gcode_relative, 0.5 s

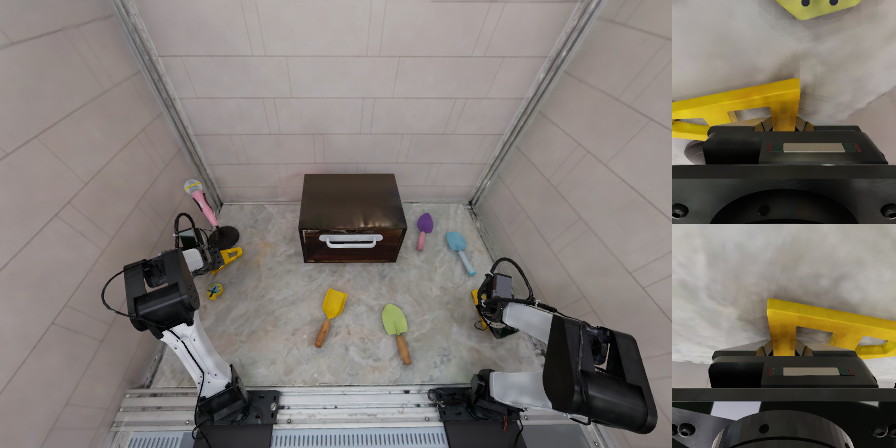R 207 -457 16, 12 -54 -83, 97 24 -1, 21. L 435 514 15, 48 26 -84, -48 88 0, 20. Camera -51 60 811, 64 -1 -77, -1 -100 0

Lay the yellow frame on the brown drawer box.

T1 G91 G1 X1.9 Y2.9 Z39.2 A0.6 B0.5 C4.4 S0.0
T2 G91 G1 X-17.6 Y-16.3 Z29.5 A-0.5 B0.2 C2.0 S0.0
